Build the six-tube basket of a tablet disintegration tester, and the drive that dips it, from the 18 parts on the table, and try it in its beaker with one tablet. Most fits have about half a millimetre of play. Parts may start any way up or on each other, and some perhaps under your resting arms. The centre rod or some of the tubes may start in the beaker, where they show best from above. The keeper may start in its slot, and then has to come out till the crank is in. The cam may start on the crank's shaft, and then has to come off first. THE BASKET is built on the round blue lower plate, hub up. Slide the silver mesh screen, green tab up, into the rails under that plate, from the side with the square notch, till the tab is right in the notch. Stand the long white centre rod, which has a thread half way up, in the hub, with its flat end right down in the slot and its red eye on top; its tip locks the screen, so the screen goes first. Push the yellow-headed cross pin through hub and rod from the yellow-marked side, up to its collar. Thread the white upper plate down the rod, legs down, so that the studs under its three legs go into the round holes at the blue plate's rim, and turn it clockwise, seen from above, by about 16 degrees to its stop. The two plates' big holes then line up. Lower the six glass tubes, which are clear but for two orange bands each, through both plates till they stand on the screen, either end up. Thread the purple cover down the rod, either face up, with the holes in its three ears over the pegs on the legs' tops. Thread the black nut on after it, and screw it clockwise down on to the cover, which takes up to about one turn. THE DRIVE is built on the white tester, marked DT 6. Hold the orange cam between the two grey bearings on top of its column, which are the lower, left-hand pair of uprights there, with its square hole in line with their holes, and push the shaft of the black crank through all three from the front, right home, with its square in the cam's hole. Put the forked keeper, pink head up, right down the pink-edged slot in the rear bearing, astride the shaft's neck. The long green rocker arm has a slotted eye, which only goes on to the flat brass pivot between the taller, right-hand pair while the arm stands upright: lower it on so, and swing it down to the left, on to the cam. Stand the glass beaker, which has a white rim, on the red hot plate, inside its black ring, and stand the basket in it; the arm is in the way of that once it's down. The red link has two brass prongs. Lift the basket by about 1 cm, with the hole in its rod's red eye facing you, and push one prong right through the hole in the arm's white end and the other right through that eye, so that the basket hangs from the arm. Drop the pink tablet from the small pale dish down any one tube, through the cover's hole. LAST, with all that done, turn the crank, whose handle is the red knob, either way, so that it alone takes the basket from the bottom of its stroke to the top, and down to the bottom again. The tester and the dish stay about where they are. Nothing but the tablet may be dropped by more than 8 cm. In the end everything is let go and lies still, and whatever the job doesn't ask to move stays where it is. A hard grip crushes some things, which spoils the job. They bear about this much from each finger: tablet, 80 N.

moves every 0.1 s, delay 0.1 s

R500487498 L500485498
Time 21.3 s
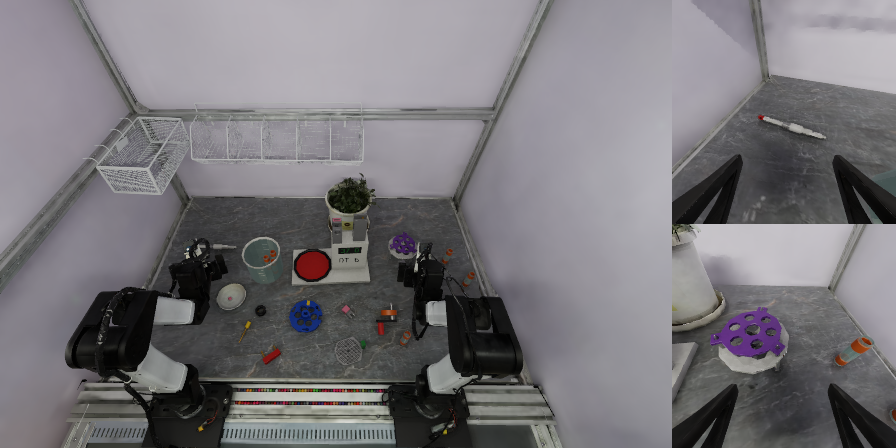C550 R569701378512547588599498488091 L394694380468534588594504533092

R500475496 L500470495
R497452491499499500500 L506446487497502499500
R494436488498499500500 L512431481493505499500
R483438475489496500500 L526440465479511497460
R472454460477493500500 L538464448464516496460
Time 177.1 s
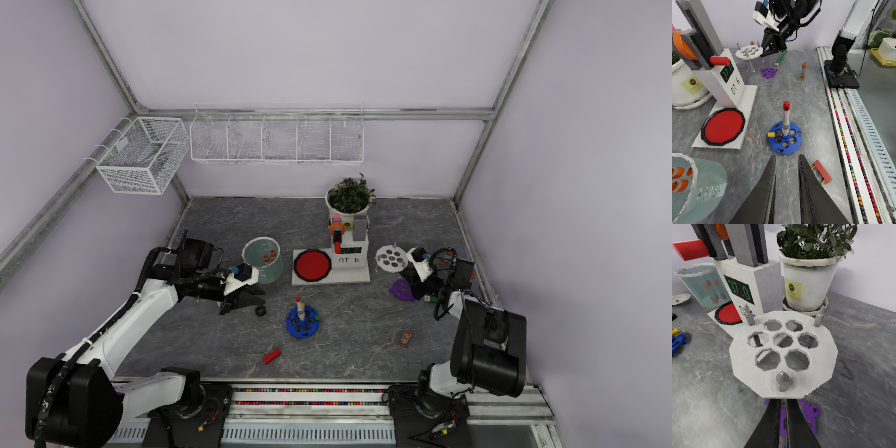C550 R551693366438544565575506566007 L454672335586550508508503400020

R462451466503513502494
R462455466500514503494
R462460467497517503494
R464465469495519503494
R466463474496523503494
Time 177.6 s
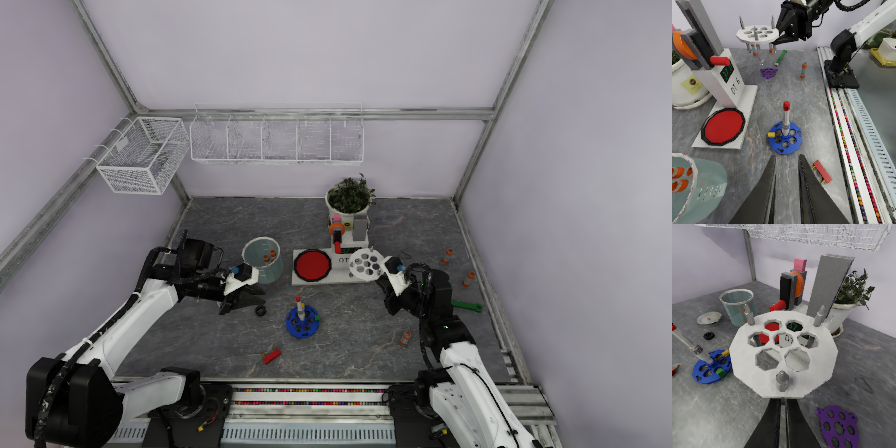C550 R528674346440541569576502565007 L454672335586550508508503400020

R468454479500526503494
R466454484503529505494
R466454489505532507494
R461466493506533508494
R455472494507532511494
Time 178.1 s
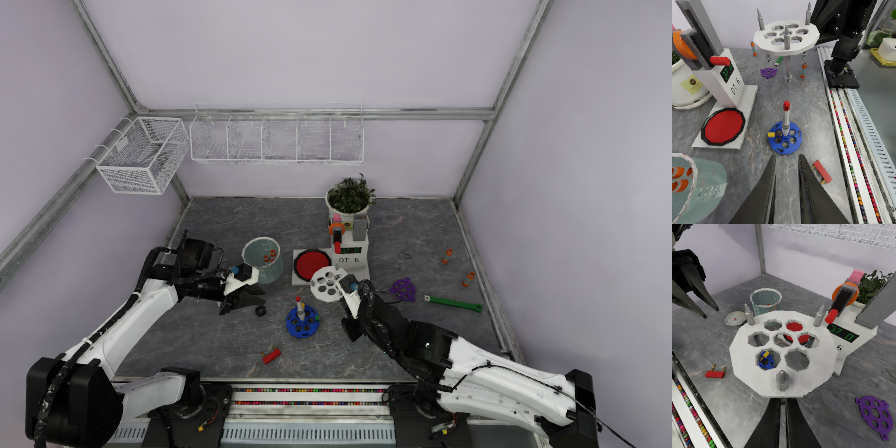C550 R503666328449550570581500559007 L454672335586550508508503400020

R453488498508529513494
R452501501507525515494
R462508506507520517494
R466510507506515519494
R476503508506511520494
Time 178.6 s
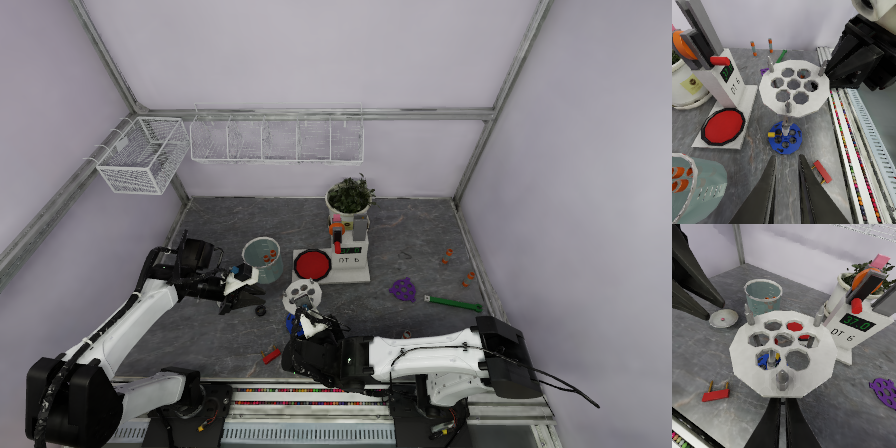C550 R484678323470550581591491540007 L454672335586550508508503400020

R483501507505509519494
R490495507505507516494
R492490506504505514494
R492486505504504513494
R493486505504504511494
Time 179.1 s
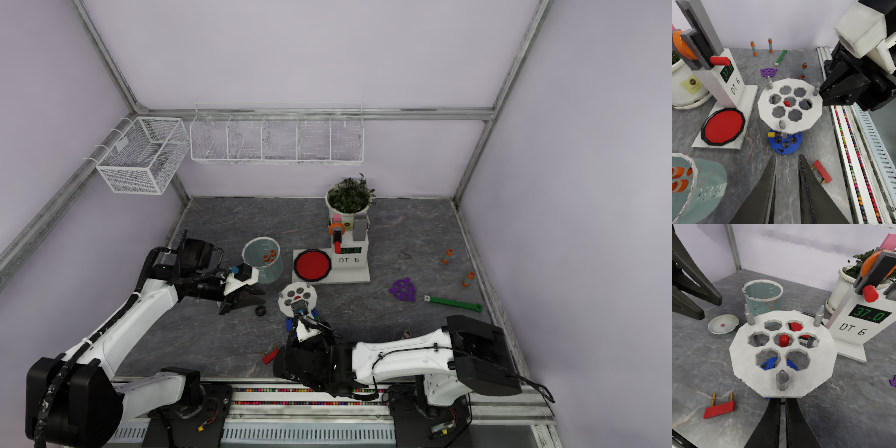C550 R481681324469547583593497536007 L454672335586550508508503400020

R495486505504504510494
R495487505504504510494
R496489504503504509494
R496491503502503507494
R497495502501501504494
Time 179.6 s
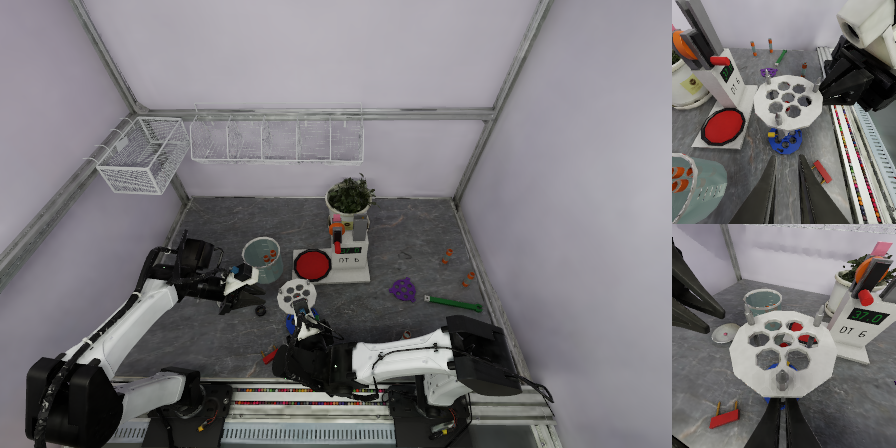C550 R480679325469542585594502533007 L454672335586550508508503400020

R498497501
hold
hold
hold
hold
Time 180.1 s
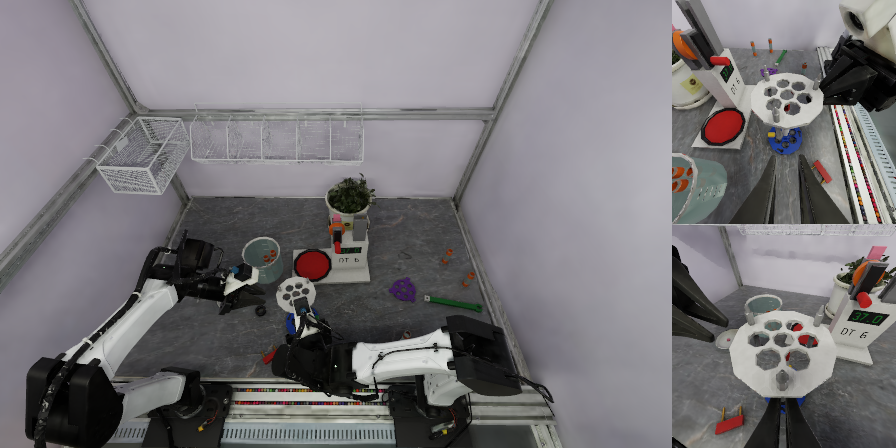C550 R480678325468541586594505532007 L454672335586550508508503400020

R501504500
R501507501
R502509501501499499494
R501510501
R500510501
R499508501
R499508501
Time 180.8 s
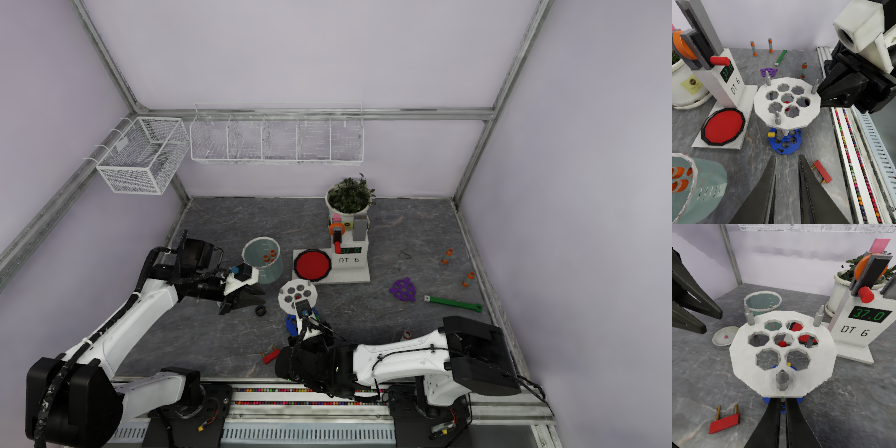C550 R481681325468540586594504533007 L454672335586550508508503400020

R499509500
R499509500
R499510501
R499510501
R499509500
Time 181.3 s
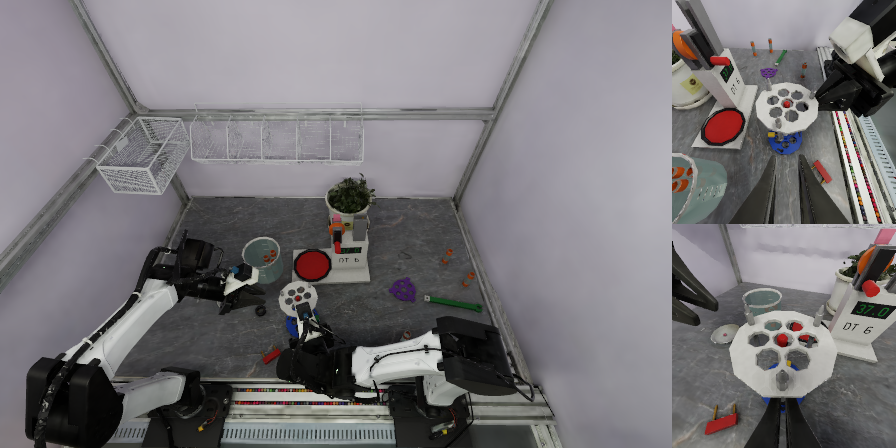C550 R481685325468540586594505533007 L454672335586550508508503400020

R499509501
R499509501
R499509500
R499510501
R499510501
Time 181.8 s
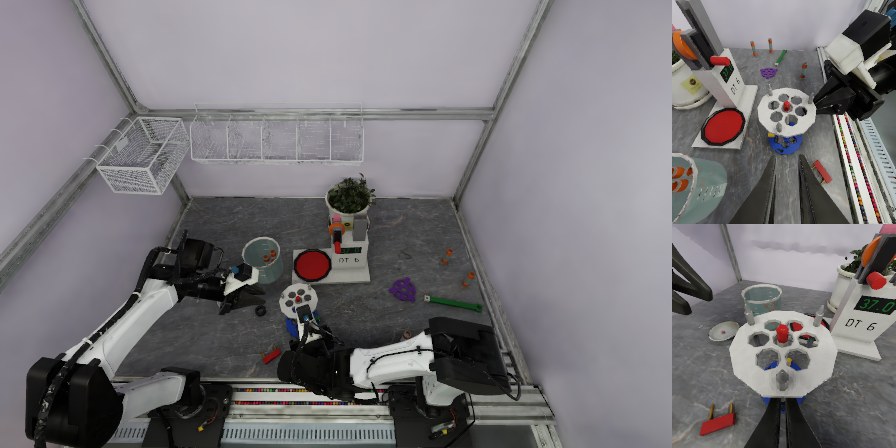C550 R480688325468540586594504533007 L454672335586550508508503400020

R499510501
R499510501
R499510501
R500509501
R500510501
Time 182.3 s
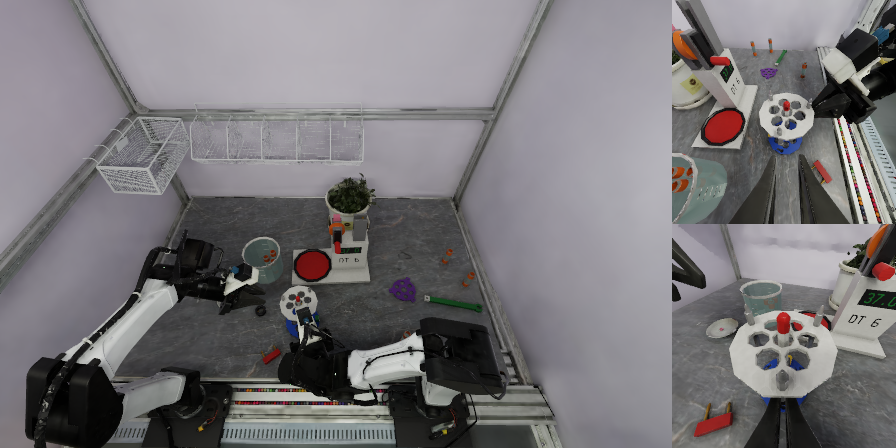C550 R480691325468540586594504533007 L454672335586550508508503400020

R500510501
R499510501
R499510501
R499510501
R500509501
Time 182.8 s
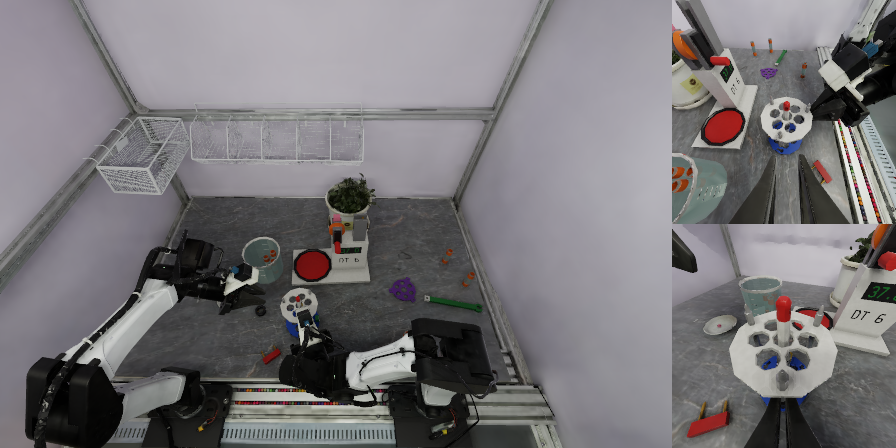C550 R480694325468540586594504534007 L454672335586550508508503400020

R500510501
R500510501
R500510501
R500510501
R500510501
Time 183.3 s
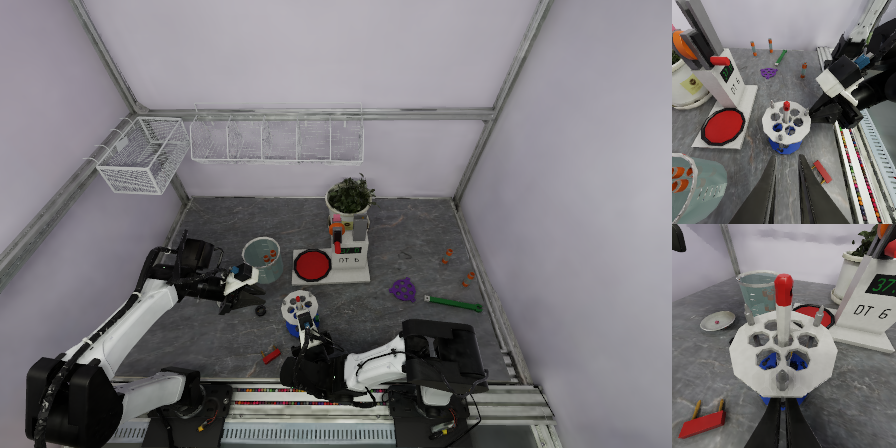C550 R480698325468540586594504534007 L454672335586550508508503400020

R500509501
R500510501
R499510501
R500510501
R500510501
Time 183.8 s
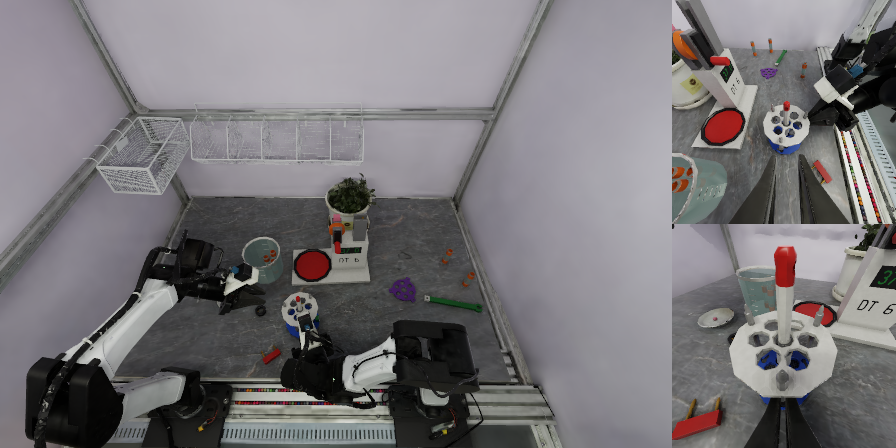C550 R480701325468540586594504534007 L454672335586550508508503400020

R500510501
R500510501
R500511501
R501511501
R500510501
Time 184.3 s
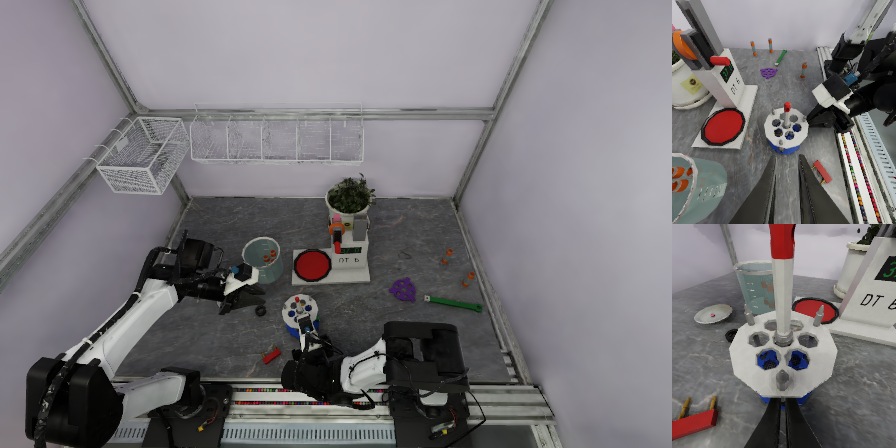C550 R480704325468540586594504534007 L454672335586550508508503400020

R501510501
R500510501
R500510501
R500511501
R501511501
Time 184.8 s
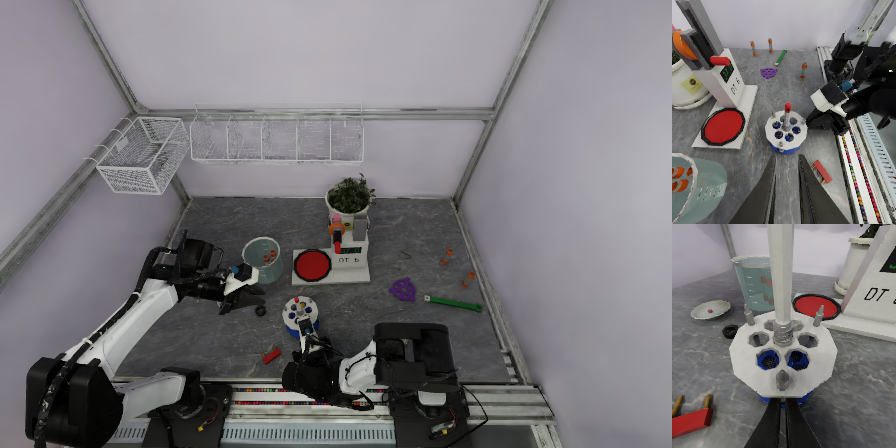C550 R480707325468540586594503534007 L454672335586550508508503400020

R501511502
R500511501
R500511501
R500512500
R500510500
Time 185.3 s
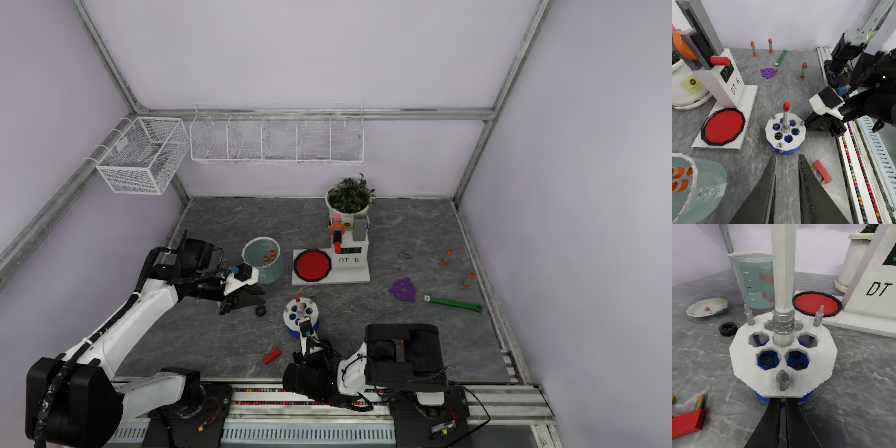C550 R480710325468539586594503533007 L454672335586550508508503400020

R500506500
R501506500
R501506500
R501506500
R501506500
R501506500
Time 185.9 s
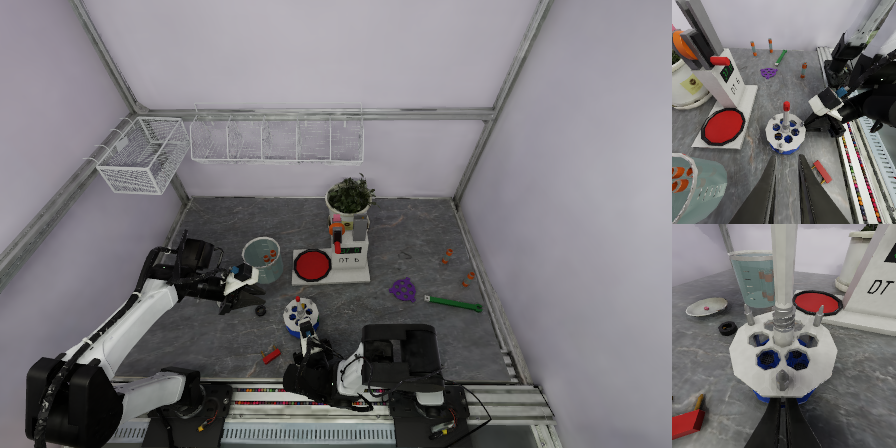C550 R480710325468538587594504533007 L454672335586550508508503400020

R501506500
R501506500
R501506500
R500500500500500500494
hold
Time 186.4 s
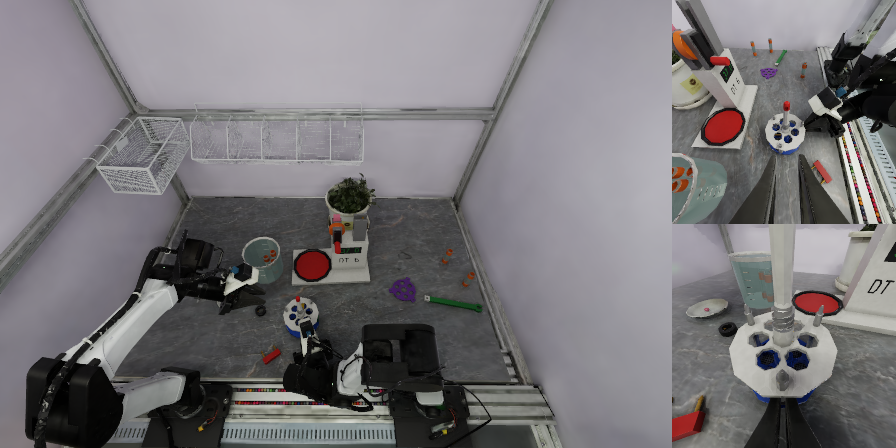C550 R480710325468538587594505533007 L454672335586550508508503400020

hold
hold
L511506501500500500514
L522512502500501500514
L532519503501501500508
L536522507
